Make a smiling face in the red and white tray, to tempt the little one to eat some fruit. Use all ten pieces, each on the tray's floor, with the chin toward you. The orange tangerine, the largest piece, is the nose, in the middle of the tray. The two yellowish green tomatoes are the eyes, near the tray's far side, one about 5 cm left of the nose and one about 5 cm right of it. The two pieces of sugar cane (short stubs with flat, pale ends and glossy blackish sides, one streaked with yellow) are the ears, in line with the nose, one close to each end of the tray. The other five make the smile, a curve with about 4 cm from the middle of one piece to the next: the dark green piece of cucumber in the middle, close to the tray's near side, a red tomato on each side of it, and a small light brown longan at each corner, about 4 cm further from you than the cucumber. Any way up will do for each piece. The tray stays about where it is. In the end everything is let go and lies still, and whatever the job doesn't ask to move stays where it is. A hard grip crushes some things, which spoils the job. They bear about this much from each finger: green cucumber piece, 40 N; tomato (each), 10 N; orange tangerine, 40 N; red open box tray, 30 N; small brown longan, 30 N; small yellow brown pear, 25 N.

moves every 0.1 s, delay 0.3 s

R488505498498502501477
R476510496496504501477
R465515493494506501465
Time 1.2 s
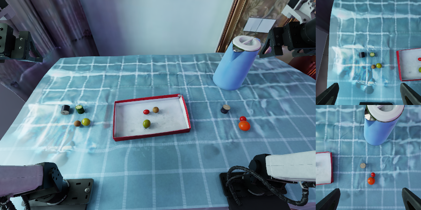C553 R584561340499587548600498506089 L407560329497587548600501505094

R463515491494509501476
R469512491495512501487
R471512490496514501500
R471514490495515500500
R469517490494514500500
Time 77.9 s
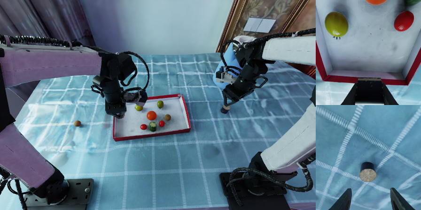C553 R577622344500600500584500554059 L460622328500600500522500402033

hold
hold
R500498502
R500499502
hold
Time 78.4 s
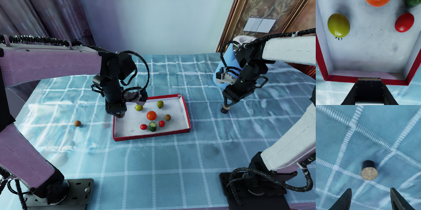C553 R577622342500600498584501554059 L460622328500600500522500403033

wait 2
R498506504 L502505502
R495511507 L504510504
R495517507 L504515504
R496520508 L503517504
R497521508 L502517503
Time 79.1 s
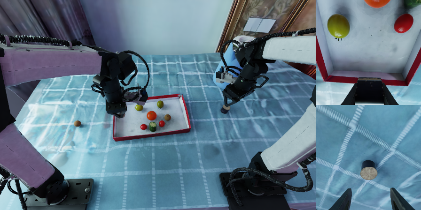C553 R577622343500600497584502554059 L461624328500600499522499402033

R497523505 L500520500
R497526502 L497523496
R497527502 L497524495
R496526501 L496523494
R496526499 L495523493
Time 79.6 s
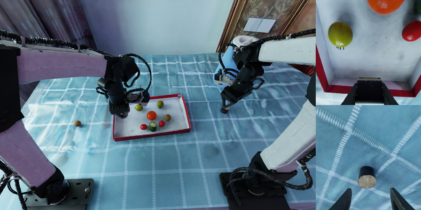C553 R577627344500600498584502554059 L462628330501600500522500402033

R496520498 L495518493
R496515500 L496513494
R496511502502500500495 L497509496
R496510501501500500495 L496508495
R496510500500500500493 L496508494
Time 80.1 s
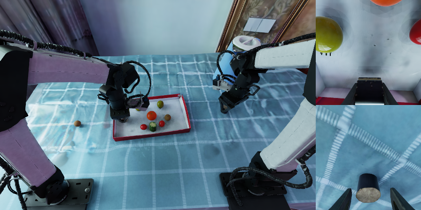C553 R577632343500600498584502554059 L462633329501600500522500402033

R496510499500500500493 L495508493
R497509499500500500493 L496506494
R498505499500500500493 L497503497
R499502501501500500493
R499500501501500500493
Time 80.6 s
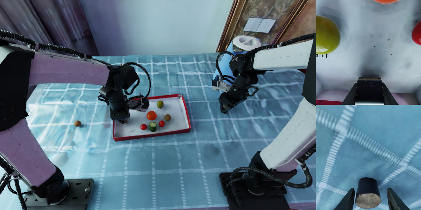C553 R576635343500600498584501554047 L461635328500600500522500402033

R500500500500500500493
R500500499500500500493
R500499500500500500493
R500499499500500500493
R500499500500500500493
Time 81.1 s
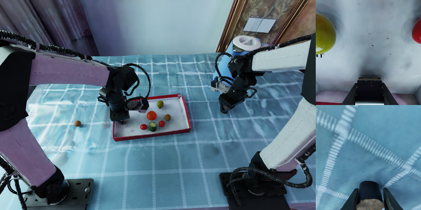C553 R576635343500600499584501554035 L461635328500600500522500402033

R500499500500500500495
R500499500500500500495
R500491500500500500506 L500499500500500500518
R500483500 L500498500500500500518
R499468499 L500491500500500500511
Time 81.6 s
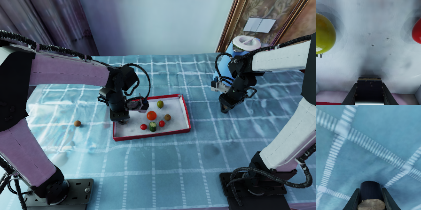C553 R576635343500600499584501554033 L461635328500600500522500402033

R499454500 L500483500
R499457501 L500483500
R489457498501495500500 L499470500
R478460492499490500500 L499457502
R466464490499485500500 L489450501
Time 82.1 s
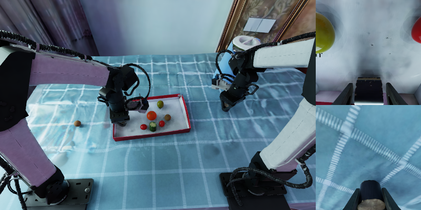C553 R575629345500600499584501554033 L461635327499600499522499402050

R461466490500482500500 L479449499
R471473491500486500500 L476460496
R472478492501485500500 L468469494500501501495
R470481493501485500500 L463475494500502501495
R471482494501485500500 L464477494501503500495
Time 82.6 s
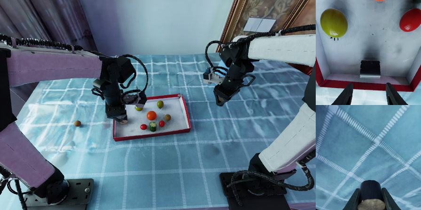C553 R562621343500600498573502568033 L457624328500600500524500403051

R468482496502484500500 L459482491
R467485496502483500500 L457487487500504501500
R471488496501485500500 L461490488499504501500
R468492496500485500500 L460491489499504501500
R467495496499486499500 L459493490500505501500
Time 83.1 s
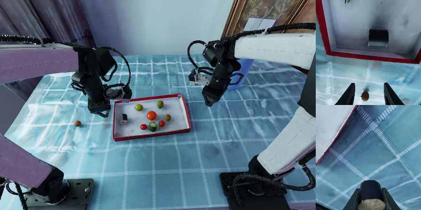C553 R549618341500600499560501580033 L443619327500600500525500403044

R462498495498486499500 L455494488500504501500
R469499495498489499500 L463493489501505500500
R475500496499491499500 L470495492501506500500
R480501497499493499500 L475498493501506500500
R480502499499493499500 L478500494501505500500
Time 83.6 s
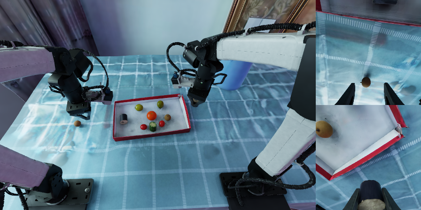C553 R534618339500600500543500590033 L427620325500600499527499404044

R482501500500494500500 L481500496503504500500
R485500502500495500500 L484498500504504501500
R487499503501496500500 L487496502505503501500
R487498504501496501500 L488495503505503501500
R488499504501496501500 L488495502504502501500
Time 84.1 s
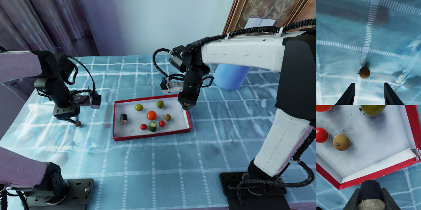C553 R527621337501600498535502594033 L418623321501600496524496403044

R489498505502496501500 L488495502504502501500
R488498506502496501500 L488496502504502501500
R489498506502497501500 L490496501504502501500
R491497508502498501500 L493495501503502501500
R493496508502498501500 L495494502503502501500
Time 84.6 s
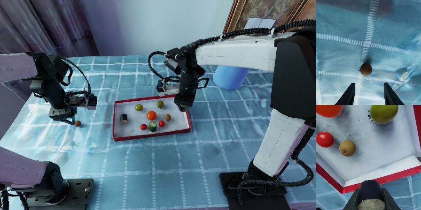C553 R524622336502600497532502595033 L415623322501600497523497403044

R495495508502499502500 L496493502503502501500
R495495507502499501500 L496493502503501501500
R496496506 L496493502503501501500
R496496505 L496493502503501501500
R499498503 L497494502
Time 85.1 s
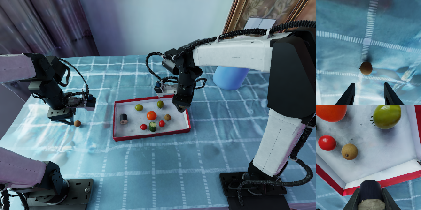C553 R523622336502600497531502595033 L414624321501600497522497403044

R500500501 L498496501
L499498501
hold
hold
R499505502 L499505504
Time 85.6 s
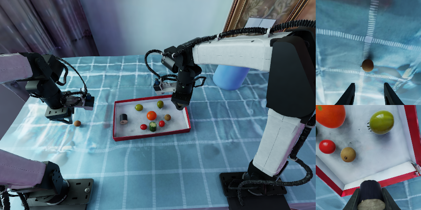C553 R522621338501600499531501595033 L414622322500600499521499402044

R497510505 L500510507
R497515504 L499516507
R497516505 L500521505
R497515504 L500526501
R499517501 L501528498
R502521498 L501528498
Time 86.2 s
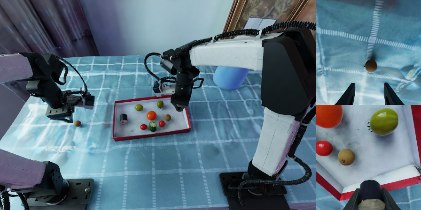C553 R521625338502600497530502595033 L414623324500600502521502402044

R503523497 L500528499
R503523496 L500528497
R504522495 L500528494
R504517495 L500522495
R503511497 L500516496
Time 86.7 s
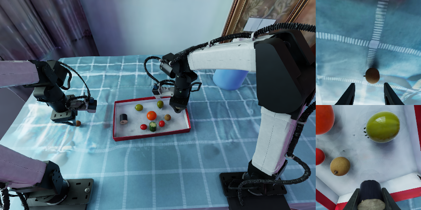C553 R520630339501600498530501595033 L414631324500600502521501402044

R502507498 L500512498498500500495
R502506497 L500511496497500500495
R503506496 L500511495497500500494
R504506496 L500511494496499500494
R503505496 L500509495497499500494
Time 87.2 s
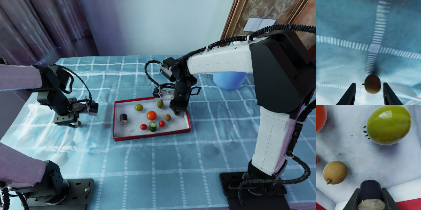C553 R521633339500600499530501595033 L414633324500600503521503402040

R501502498 L500506497498499500494
L500502499499499500494
L500501500500499500494
L500500499500499500494
L500500500500500500494
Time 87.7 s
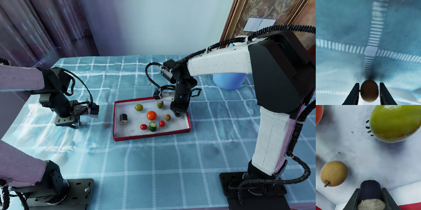C553 R521634338501600498530501595033 L414636322500600500521500402029

L500500499500500500494
L500500499500500500495
L500500499500500500495
R500499500500500500515 L500492499500500500507
R501498500500500500515 L500483499
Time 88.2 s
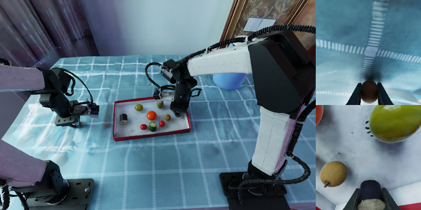C553 R521634338501600498530501595033 L414636323500600500521500402024

R501490500500500500510 L501469499
R501483500 L501454500
R501483500 L501457502
R501469500 L514458500
R500456501 L528461494
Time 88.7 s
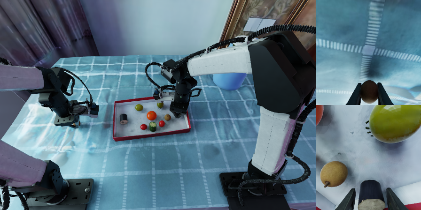C553 R521634338501600498530501595047 L414632323500600499521499402024

R504449501501504501500 L541464495
R510447498502509501500 L546468497
R515451495501512501500 L543476496499497500500
R524456493500516500500 L542482496499495500500
R531461494500520500500 L543484498500495500500
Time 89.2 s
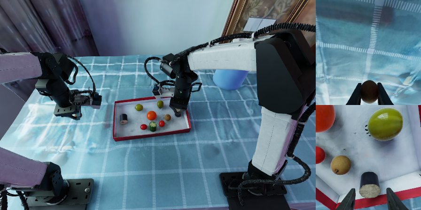C553 R521625338501600499532501595047 L425621324500600500518500402024

R535464494500521500500 L542487500500495500500
R538470492500522500500 L543490500499495501500
R541478487499522500500 L543493501499495501500
R542484485498521499500 L542494501499496501500
R545487486498520499500 L543495501499496500500
